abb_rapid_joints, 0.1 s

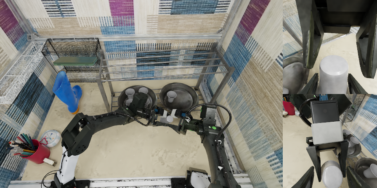R joints -13 58 42 -32 -64 -61, 260 -206 221, 48 81 -34, 88 -41 25, 59. L joints -48 122 89 7 50 38, 279 -200 179, -19 -94 -28, -92 27 -27, 51. Camera -111 -64 885, 63 0 -78, -2 -100 -1
T_ROB_R: MoveAbsJ [-12.6,57.7,41.7,-31.8,-63.9,-60.8], vmax, fine, tool0;
T_ROB_R: g_MoveTo 58.9;
T_ROB_L: MoveAbsJ [-48.4,121.9,88.8,7.0,49.8,38.0], vmax, fine, tool0;
T_ROB_L: g_MoveTo 51.1;

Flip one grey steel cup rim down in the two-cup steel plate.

T_ROB_R: MoveAbsJ [-12.6,59.2,40.3,-28.3,-63.4,-58.7], vmax, fine, tool0;
T_ROB_R: g_MoveTo 58.0;
T_ROB_L: g_MoveTo 44.3;
